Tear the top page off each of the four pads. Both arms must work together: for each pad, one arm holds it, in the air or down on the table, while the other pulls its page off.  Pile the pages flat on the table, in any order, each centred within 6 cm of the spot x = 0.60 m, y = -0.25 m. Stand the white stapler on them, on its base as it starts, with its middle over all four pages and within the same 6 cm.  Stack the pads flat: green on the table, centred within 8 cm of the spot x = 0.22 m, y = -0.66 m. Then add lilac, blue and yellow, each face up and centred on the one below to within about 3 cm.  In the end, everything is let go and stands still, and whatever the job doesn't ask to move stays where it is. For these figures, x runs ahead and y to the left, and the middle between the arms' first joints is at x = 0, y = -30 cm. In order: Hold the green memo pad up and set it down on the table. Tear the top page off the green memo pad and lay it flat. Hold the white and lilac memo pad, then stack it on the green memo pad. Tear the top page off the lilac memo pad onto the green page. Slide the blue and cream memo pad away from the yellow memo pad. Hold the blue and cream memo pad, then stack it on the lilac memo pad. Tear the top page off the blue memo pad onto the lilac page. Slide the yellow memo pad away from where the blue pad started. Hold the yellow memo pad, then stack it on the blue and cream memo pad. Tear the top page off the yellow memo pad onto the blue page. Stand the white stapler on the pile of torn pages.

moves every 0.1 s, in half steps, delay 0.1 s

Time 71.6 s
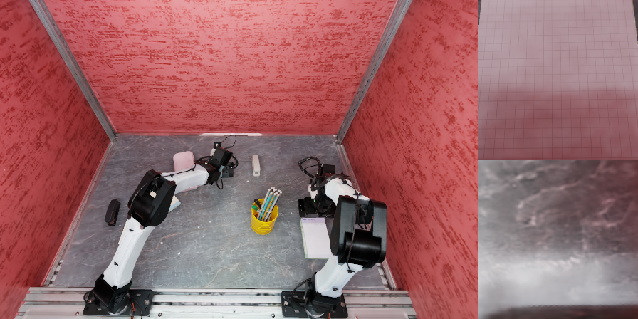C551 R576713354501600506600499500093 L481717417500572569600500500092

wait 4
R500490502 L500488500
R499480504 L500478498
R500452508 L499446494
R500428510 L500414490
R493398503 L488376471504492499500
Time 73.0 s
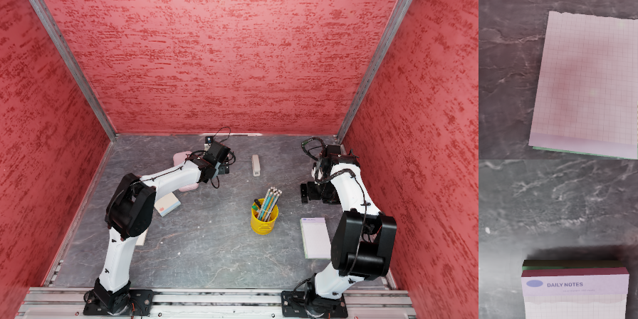C551 R572687355501600509600500499093 L474697403491572569599499513092

R412408392492524500500 L386504361502424502500
R403422396494528499500 L385488365508422502500
R389450409494534499500 L390484370510428500500
R382470424495540497500 L393486375510434502500
R376488451497544495500 L401500385509448504500
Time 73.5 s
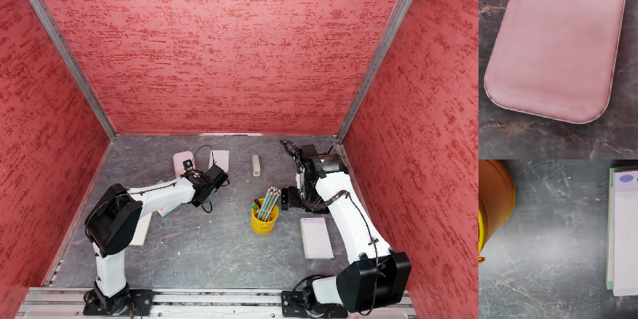C551 R549671337499600506600501493093 L457700377466574558586501550092

R374496475501548496500 L407510395507460506500
R375506510501548494500 L423514413507474506500
R376514533503548495500 L437510432507484504500
R391512545505542495500 L459498462509490504500
R408510545509536498500 L477488484509492504500
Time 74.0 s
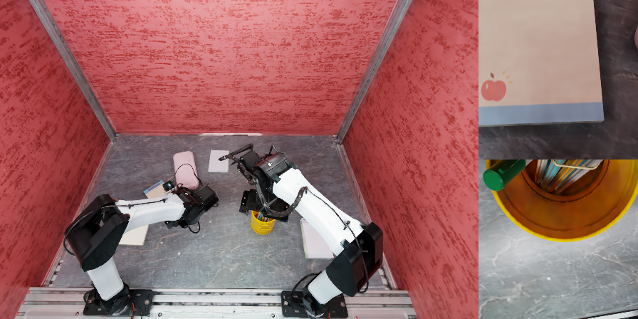C551 R520672334502600501597498477093 L444705358455574550576502565092

R450502532511526498500 L488484499509494504500
R481498518509518498500 L488484499507496504500
R500496510507512497500 L486484499507496506500
R504494509507508497500 L486484497505496505500
R505496507507506497500 L484484496505496507500
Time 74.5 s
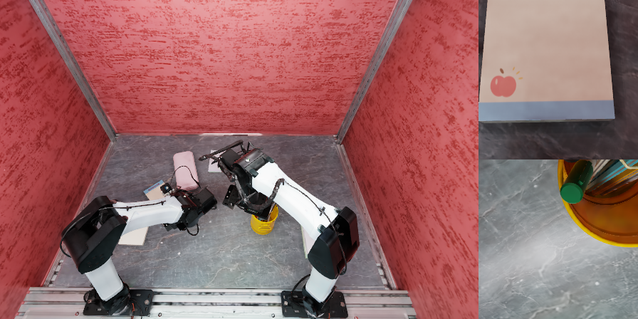C551 R510673338502600502594499465093 L443706358456574551575499566092

R506498508505504495500 L484484496505496507500
R507500506505502495500 L484484496505496507500
R507498506505502495500 L484484496505496507500
R507500506505502495500 L484484496505496507500
R507500506505502495500 L487486495503498507500
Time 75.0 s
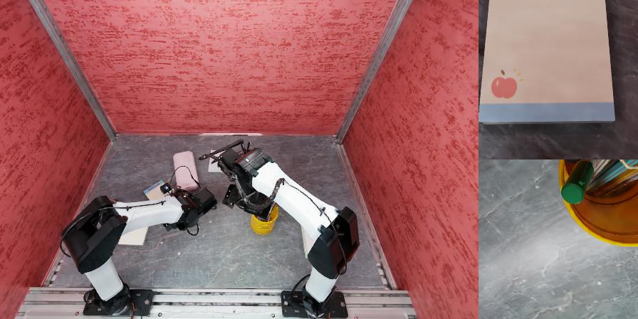C551 R510673338502600502594499465093 L443705358455573552575499567092

R507500506505502495500 L489488495
R507500506505502495500 L495492497
R507500506505502495500 L497496497
R505500505505502497500 L497498497
R503500503 L497498497
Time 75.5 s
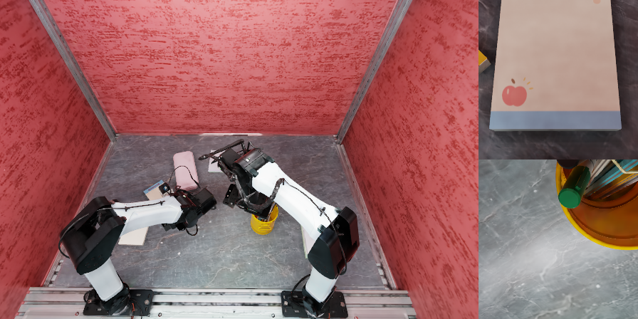C551 R511673339503600504593498464093 L442704357453571552574500567092

L497498497
L498498498
L497498497
L497498497
L497498497
L498498498
L498498498
hold
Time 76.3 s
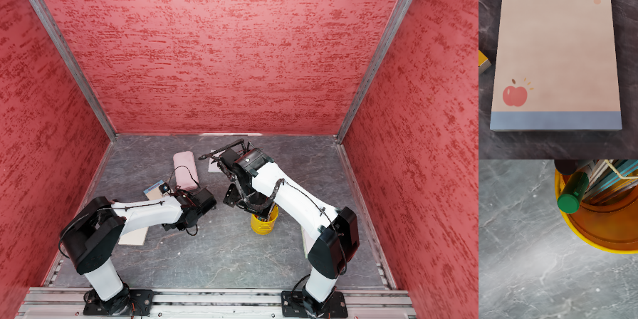C551 R511673339503600505593498464093 L441704357453571552574500567092

hold
hold
hold
hold
hold
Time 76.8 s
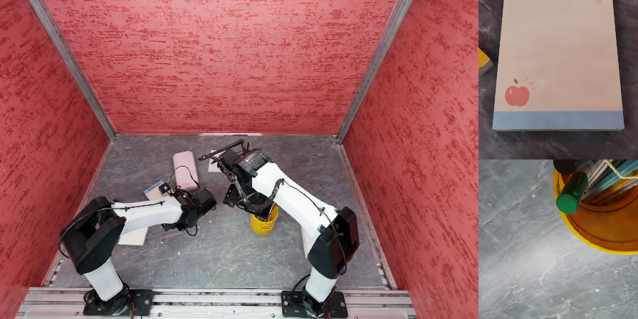C551 R511673339504600504593498464093 L441704357453571552574500567092

L495502505
L491504510
L478512524
L467520538
L456528547
L460532550
L476538542
L489546530498508500500
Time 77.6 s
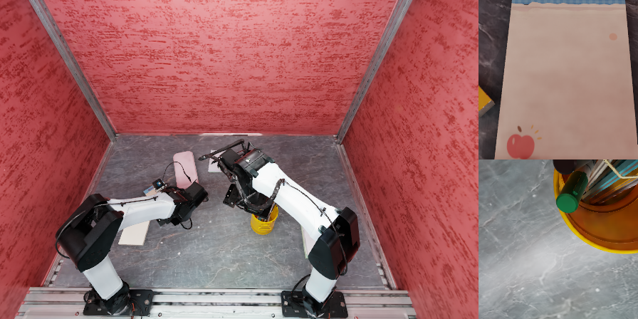C551 R511673339503600505593499464093 L433706364452570552573499569092

L498548518498508500500
L500550510496506499500
L501540506
L501530506
L499526504
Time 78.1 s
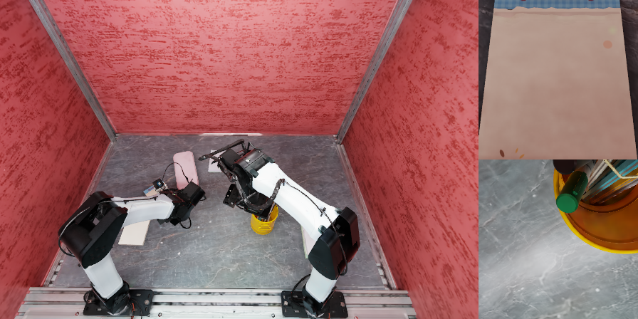C551 R511673339503600505593499464093 L433710367453570554574498567092

L498526502494502501500
L496526501492502500500
L496526499492502500500
L496526499492502500500
L498526500492502500500
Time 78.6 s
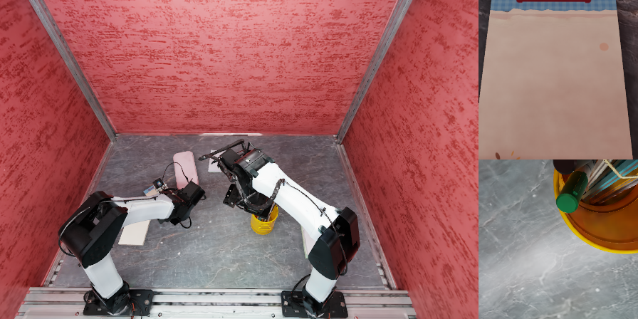C551 R511673339503600505593499464093 L433709367453570555574498567092

L498526500494502501500
L498526500494502501500
L498526500494502501500
L498526500492502500500
L498528500492502500500
L497524497494500501500
L498520498
L500518498
L500518498
L498518498
L498516498
L500516500
L500516500
L500516500
L500516500
L500516498
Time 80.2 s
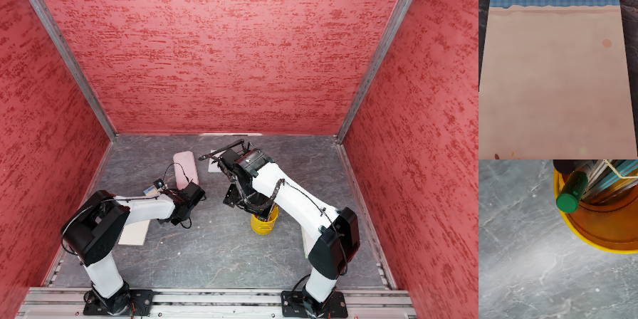C551 R511673339503600505593499464093 L433711367452570554574499567092

L500514500
L500510500
L500506500
L500506500
L500506498
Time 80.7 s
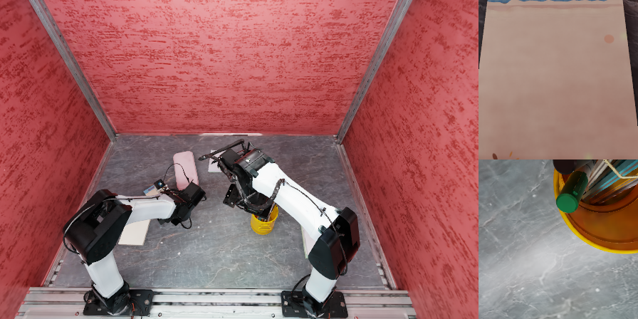C551 R511673339503600505593499464093 L433712367452570553574500567092

L498506498
L497506497
L497508497
L497510497
L497514497
L496518499
L496524499
L496528501
L498528502
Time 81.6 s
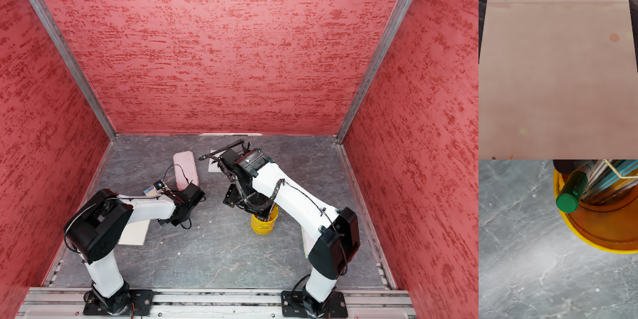C551 R511673339503600505593499464093 L432714367452570553574499567092

L498524502
L500516500
L500512500
L498508500
L498508498
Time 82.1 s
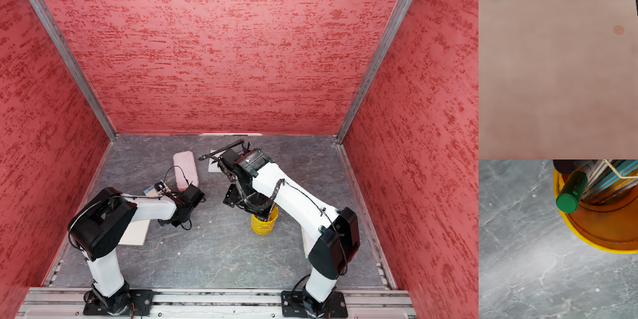C551 R511673339503600505593499464093 L432716367452570553574499567092

L498510498
L499510496
L499510496
L499510496
L499510496
L499508496
L499508496
L498504498
hold
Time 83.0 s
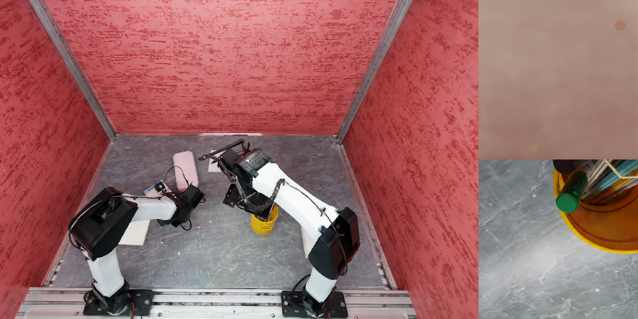C551 R511673339503600505593499464093 L432717367453571553574500567092

hold
L498502500498502500460
L498502500498500500460
L498502500498500500460
L498502500498500500460
L500502500498500500460
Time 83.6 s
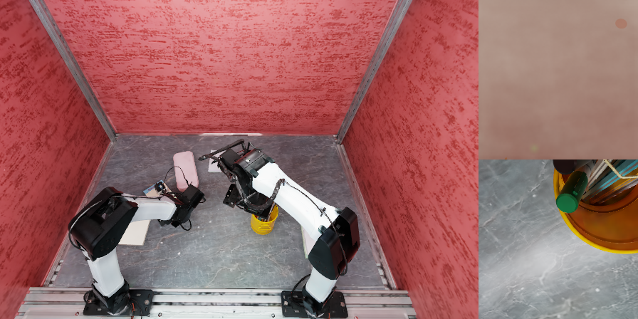C551 R511673339503600505593499464093 L432717367453571553575500567087

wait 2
L500492498
L503484497502500500490
L506458493505500505490
L510434490508502508490
L526416477510520509490
L545404475519538506490
L551420473519556504490
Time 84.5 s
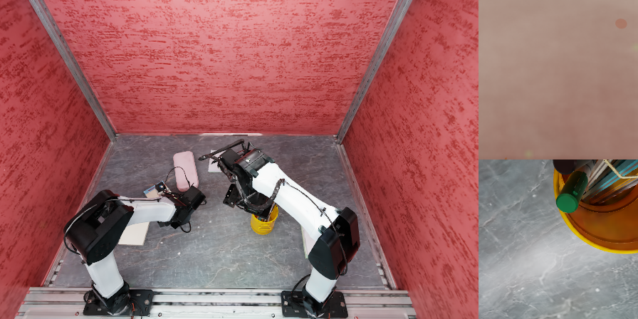C551 R511673339503600505593499464093 L436711363457570556580501560087

L550448470517566506490
L553468475514572503490
L566474480513576499490
L577470487512578492490
L587466487512582491490
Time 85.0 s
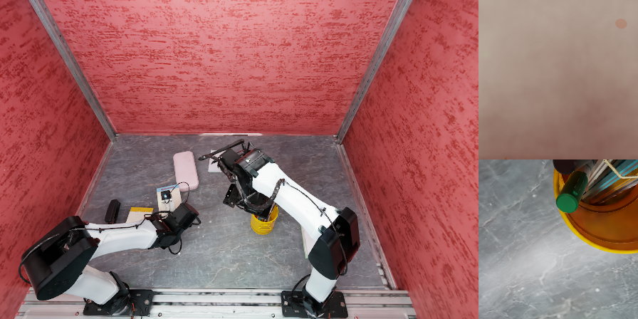C551 R511673339503600505593499464093 L440709353478569569597505525087

L590466484513582489490
L591466480513584489490
L596470475513584487490
L599472471511584486490
R489504504 L597484471509570486490
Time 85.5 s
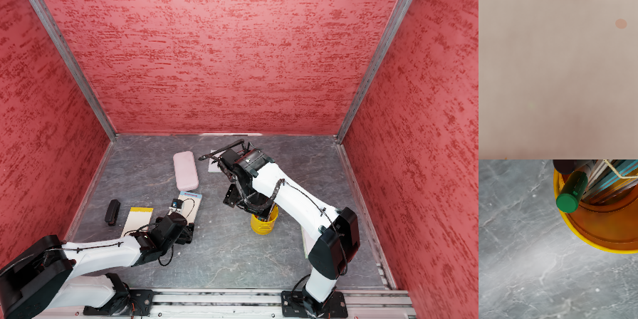C551 R511673339503600505593499464093 L451711346513571569597504477087

R480508506500502500500 L595492472509556486490
R452520514500506500500 L583498478509536486490
R425534524500510500500 L569504485507520487490
R398552540500514500500 L554498498507508485490
R388562552500518502500 L539500501503504488490
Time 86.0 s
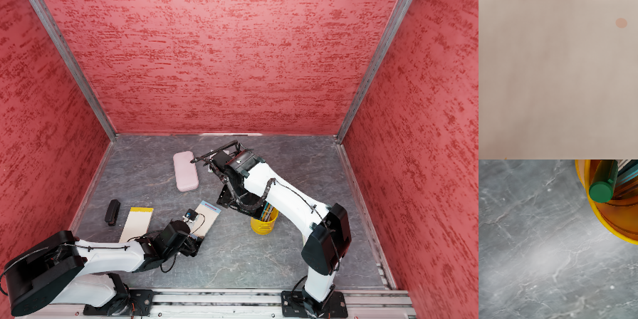C551 R502677340505600503593497463093 L463716339532572561587503451087

R400568571499522504500 L529498500500502490490
R413570585501526504500 L523500497499502494490
R434570583501522504500 L519498496
R445568578499516504500 L517498496
R463560563499512504500 L513498497498502498514
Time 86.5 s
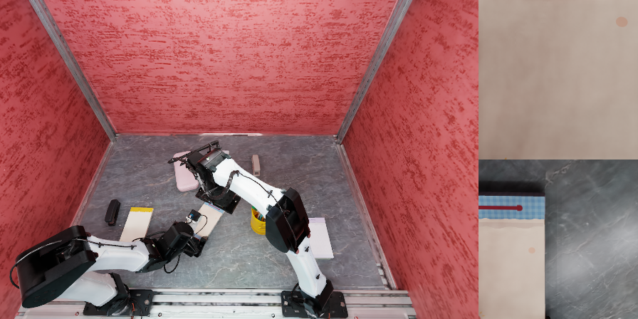C551 R485690353505600503588497453093 L465717340534571562587501451087

R471552553499508504500 L513498497498502498507
R483536531 L513498497498502498506
R485522521 L516490500501502494500
R491514514 L516484500501502494500
R491514512 L515478499501502494500
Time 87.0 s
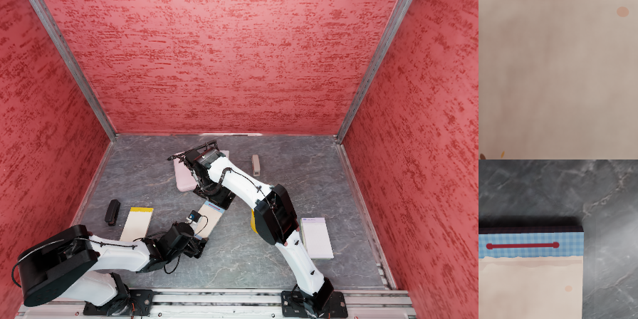C551 R482695359504600504587498451093 L465718339533572561587502451092

R494516509 L516470504
R496516509 L517462508499502494500
R496516509 L521462509500502492500
R496516509 L522466511502502490500
R496516509 L519472508504502491500
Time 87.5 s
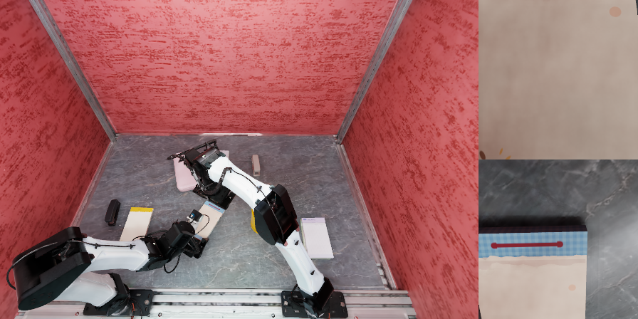C551 R482695359504600504587498451093 L465716339532574559586502450092

R496516509 L517474508504500491500
R496516509 L518472510505500489500
R494516509 L520472511505500489500
R496516507 L520470513507500489500
R497512505 L522470513507500489500
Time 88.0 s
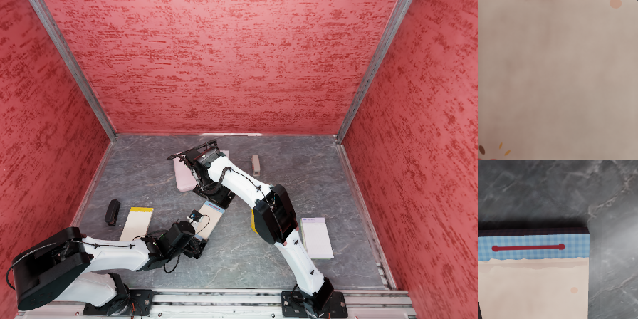C551 R482696360504600503587498451093 L465717338532575558586502449092

R497506503 L522468513507500487500
R498506502 L522468513507500487500
R498506502 L522468513507500487500
R498506502 L522468513507500487500
R498506502 L522468513507500487500
R498506502 L522470513507500487500
R498506502 L520472513507500489500
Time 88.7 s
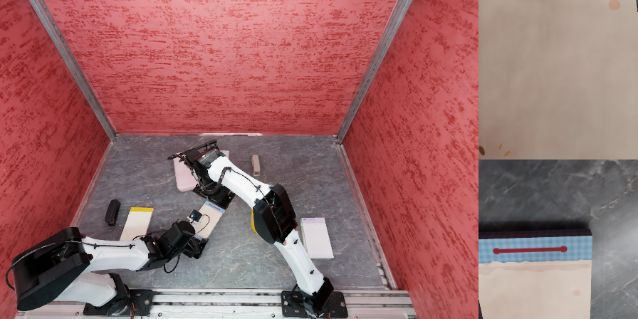C551 R482696360504600503587498451093 L465716338533574558586502449092

R498506502 L516478510504500491500
R498506502 L512482509504500493500
R498506502 L513484507504500493500
R498506502 L511484507504500493500
R497506503 L511484507504500493500
R500504502 L511484507504500493500
L511484507504500493500
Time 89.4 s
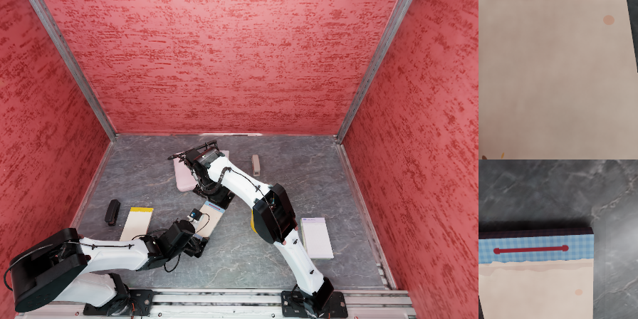C551 R482697360504600503587498450093 L466715339534574559586501449092

L511486507504500493500
L511488507503500495500
L507490506
L505492505
L503494503
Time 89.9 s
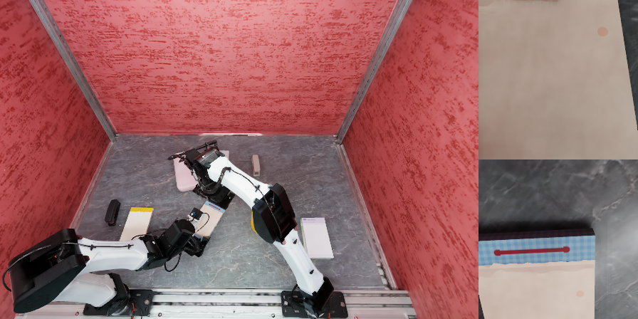C551 R482697360503600503587498450093 L467714339535573559586500449092

L503496503
L503496503
R499506504 L498498508500494498500
R498512510502498500500 L495498511500488498500
R495530521503496503500 L495498511500490498500
R492546533507494506500 L494500509502490500500
R492566537507492506500 L492504506502492502500
R491578541507490506500 L492504506502494502500
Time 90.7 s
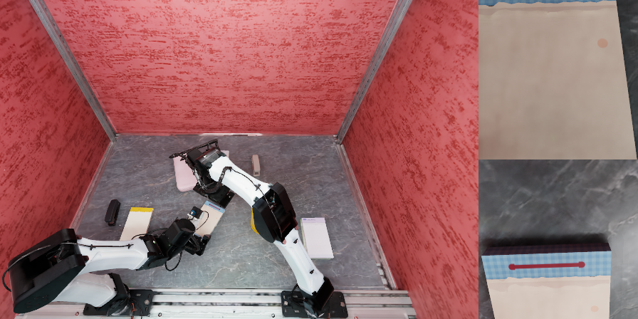C551 R481701364501600505587502450093 L467713340535572560587498451092

R489570532503490503500 L493506505
R491560521500490500500 L493506505
R494546507498492498500 L493506505
R498536500497494497500 L493506505
R498524498498494498500 L493506505
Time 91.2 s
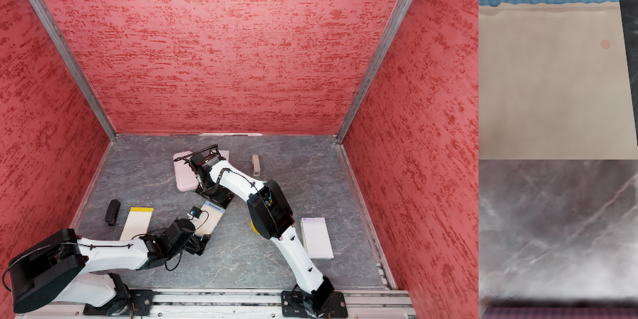C551 R480710368500600506588503452093 L467713340535572560587498451092

R501520496498494498500 L493506505
R503516495497496497500 L493506505
R504516493497496495500 L495506503
R504514493497496495500 L496504501
R504514493497496495500
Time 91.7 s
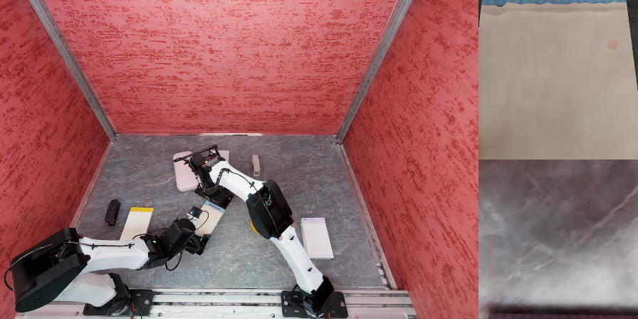C551 R480711368499600507588504452093 L467713341533572561588499453092

R504514493497496495500
R504512493497496497500
R504512493497496497500
R503510495
R503510495
R503510495
R503508495
R503508495
R503508495
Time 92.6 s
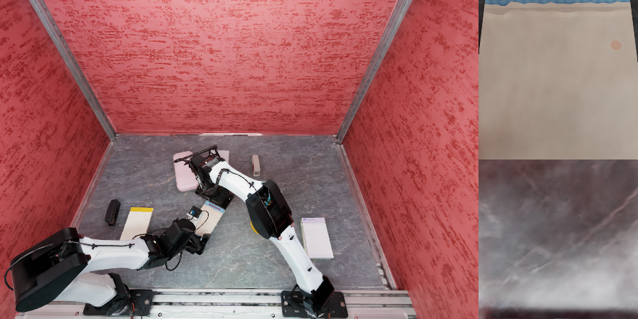C551 R480712368500600506588503453093 L466713341533572561588499453092

R503506495
R503506495
R503506495
R503506495
R503506495
R503506495
R503504497
R501502496
hold
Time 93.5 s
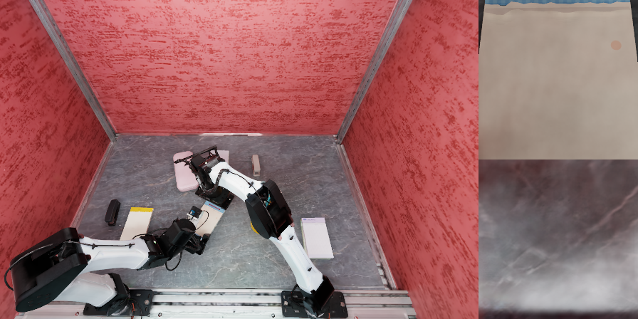C551 R480713368500600505589502454093 L466713341533572561588499453092

hold
R500504498 L497506497
R500506498 L495512493
R503514497498500498500 L495512495
R503520497497500495500 L495510495
R503524497 L498504500
R502524498497500495500
R500514500
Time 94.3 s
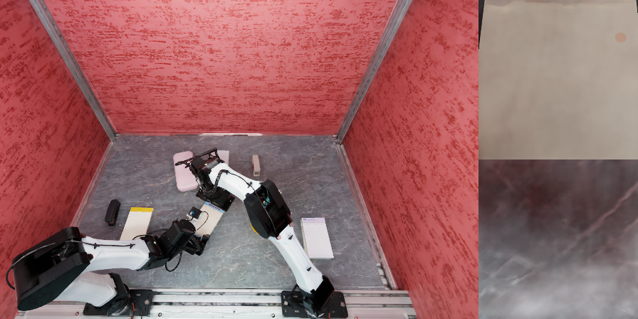C551 R481715367502600503589500454093 L466714340533572561588499453092

R500514500 L498504498
R500514500 L498504498
R502514500 L497504497
R502514500 L497504497
R502514500 L498504498
R502514500 L498502498
R502514500
R502514500
R502514500
R502514500
R502514500
R502506502500500500500
R500500502
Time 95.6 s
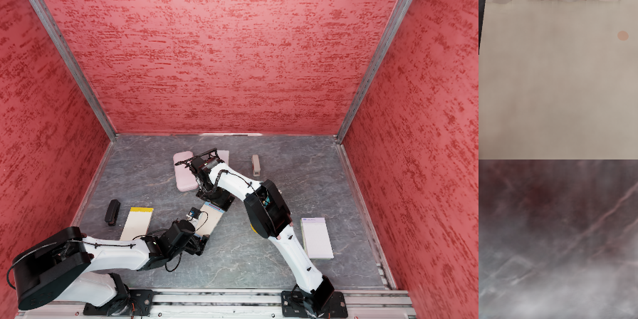C551 R481715367502600503589499454093 L466715340533572561589500454092

R495482503503500503500
R491466504507500506500
R492474506505500505500
R491480510505500503500
R491480510505500503500
R492480508505500503500
R496478507
R496478507
R496478507
R494478507
R494478507
R496478507
R496478507
R496478507
R494478507
R496478507
R496478507
R496478507
R494478507
R496478507
R496478507
R496478507
R496478507
R496478507
R496478507
R495478505
R497480505
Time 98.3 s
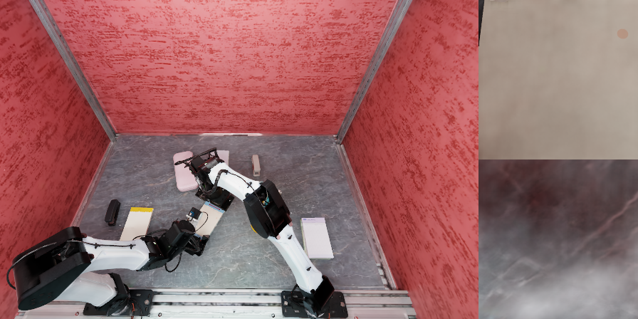C551 R480715368502600504589500454093 L466715340533572561589500454092

R499484504
R499484504
R499484504
R500486502
R500488502
R502494500502500500500
R502500500500500500500
R504506499498500498500
R505512497
R503516497497500497500
R505520495
R505520495
R503514497
R503512497
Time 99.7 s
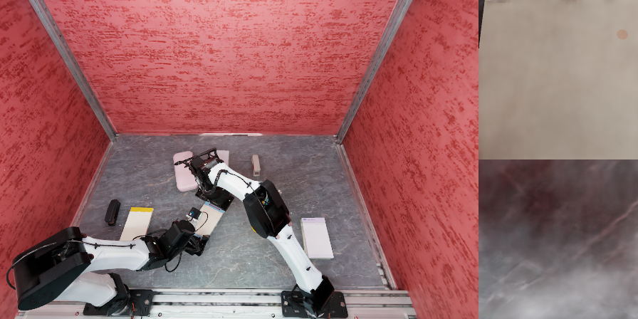C551 R480716368502600503589500454093 L466715340533572562589499454092

R503512497
R503512497
R503512497
R503512497
R503512497
R500508498
R500504500
hold
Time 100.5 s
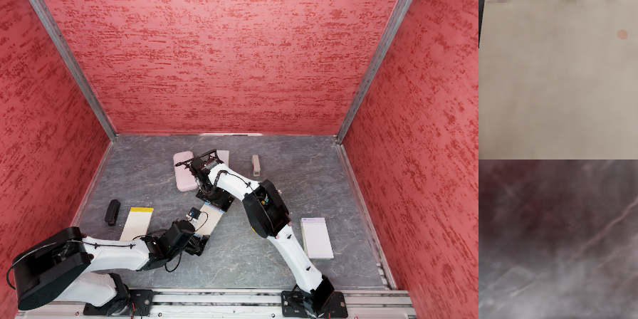C551 R481717367503600503589499454093 L466715340533572562589499454092

hold
hold
R498500500500500500460 L500500500500500500489
R498500500500500500460 L500500500500500500489
R500500500500500498460 L500500500500500500493
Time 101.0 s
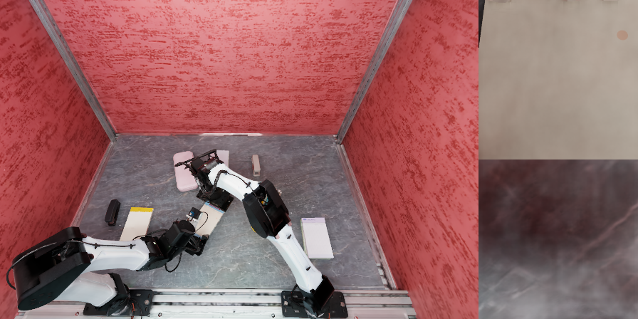C551 R481717367503600503589499454087 L466715340533572561588499453087

R500500500500500498460
R502498500500500500460
hold
L498498502500500500506
L498496500
L500488500
L500484498
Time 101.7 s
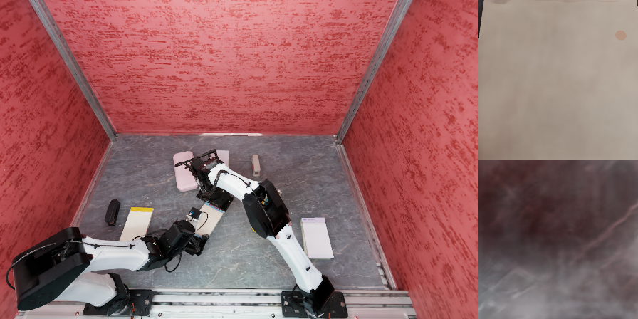C551 R481717367503600503589499454087 L466714340533571562588499453086

L498476498
L498476498
L497474493
L496472489
L495476487
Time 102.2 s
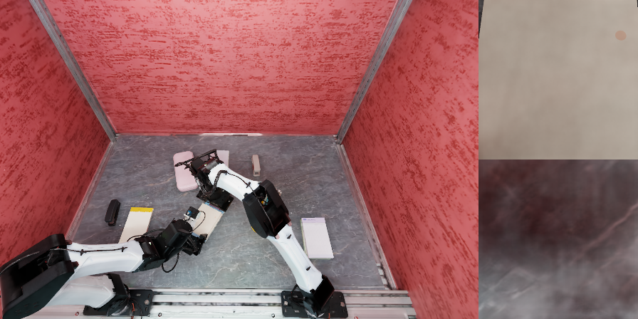C551 R481717367503600503589499454087 L464710339534571562588499453086

L495480485
L498490489
L499496496
hold
hold
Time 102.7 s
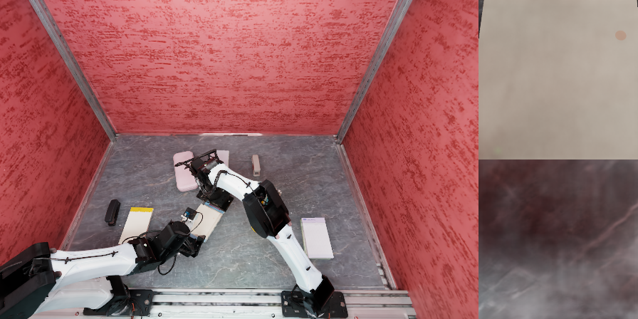C551 R481717367503600503589499454087 L463708337533571562588499453086

L503496503
L503496503
L505494503
L505494503
L505494503
L507492504
L507492504
L507492504
L507492504
L507492504
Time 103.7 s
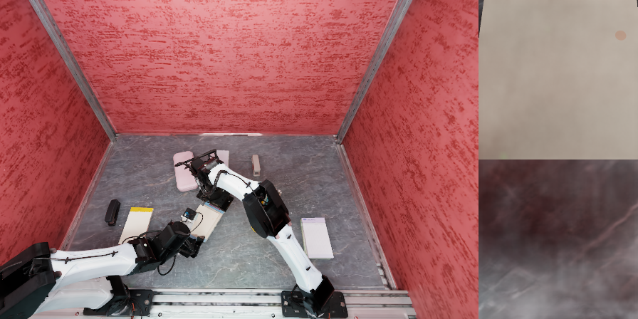C551 R481717367503600503589499454087 L463708337533572561588500453086

L507494504
L506496501
L506496501
L505496503
L505496503
L505496503
L505496503
L505496503
L505496503
L503498503
hold
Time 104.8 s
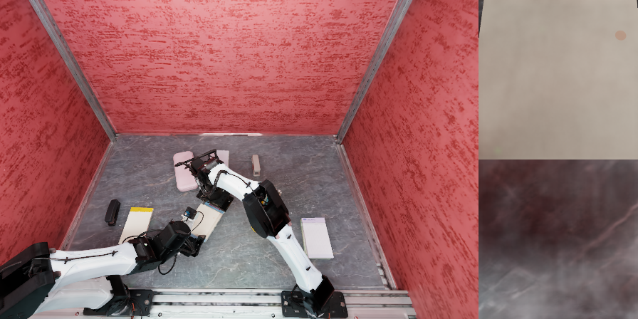C551 R481718367503600503589499454087 L464707337533571562588499453086

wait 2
L495502493
L492498488498500502500
L484492470497500503500
L475486455495498503500
L449478454
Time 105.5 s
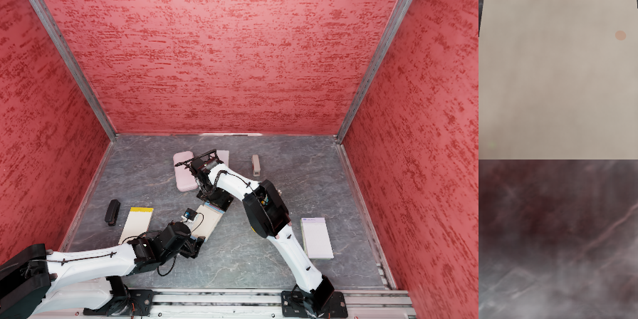C551 R481718367503600503589499454087 L464706334534572561588499452086

L419480461494496507500
L389488483494496509500
L370502501491498514500
R500492500 L373514506488504518500
R502484500 L391518500486514517500
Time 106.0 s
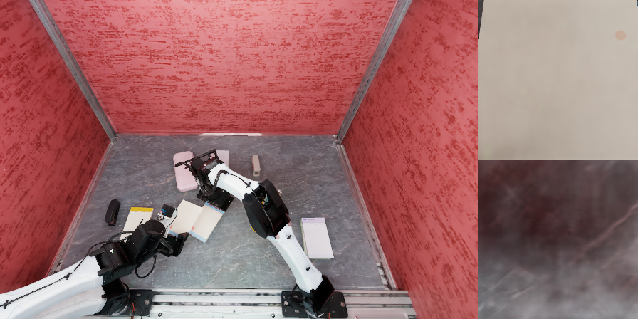C551 R481718367503600503589499454087 L447696335531568567592496461086

R504456499 L415518497485518513500
R507432497 L432510503488516508500
R509396498 L457502517493506503500
R505368505505500503490 L473492537500494498500
R517344498512498509490 L514490567505488497500
